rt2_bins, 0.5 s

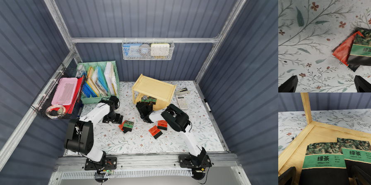R 457 -3 40, 93 -11 -36, -11 -99 2, 88. L 252 239 81, 0 0 -100, -13 -99 0, 87. Camera -122 59 881, 64 -1 -77, -2 -100 0

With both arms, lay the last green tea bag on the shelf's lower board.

0 36 151 139 131 122 160 0 128 128 128 128 128 128 0
